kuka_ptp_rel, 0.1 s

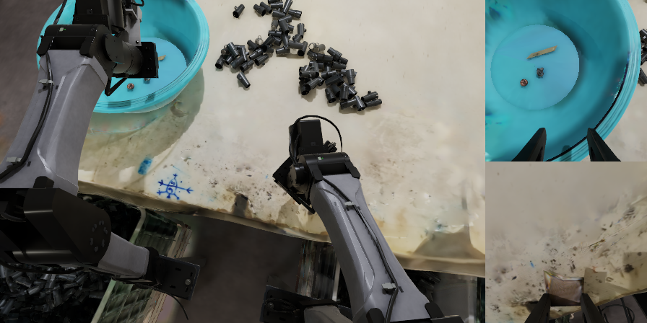R joints 19 90 62 -52 1 48, 286 -87 78, 16 5 -99, -47 -87 -12, 31. L joints 15 100 95 -50 1 0, 440 310 217, 56 15 -82, 25 -97 0, 42. Camera 103 -8 700, 32 8 -94, 25 -97 0

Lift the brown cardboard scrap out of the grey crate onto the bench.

R: PTP_REL {A1 1.01, A2 1.38, A3 0.65, A4 0.20, A5 -0.04, A6 0.36}
R: GRIP(27.0)
L: GRIP(42.5)
